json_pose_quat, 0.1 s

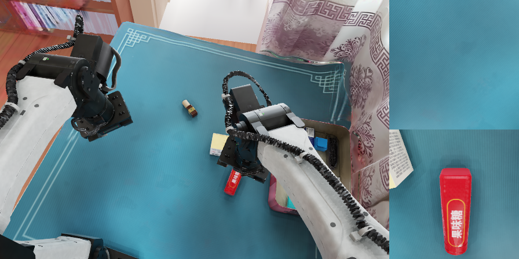R 299 -33 100, 5 0 -100, -11 -99 0, 60. L 285 273 154, 14 2 -99, 68 -73 8, 50. Camera 94 18 699, 40 13 -91, 30 -95 0
{"right": {"position": [0.299, -0.033, 0.100], "rotation": [0.000, 0.998, -0.057, 0.024], "gripper": 0.060}, "left": {"position": [0.285, 0.273, 0.154], "rotation": [0.016, 0.927, 0.368, 0.069], "gripper": 0.050}}

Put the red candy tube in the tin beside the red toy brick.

{"right": {"position": [0.309, -0.029, 0.078], "rotation": [-0.010, 0.998, -0.058, 0.037]}}
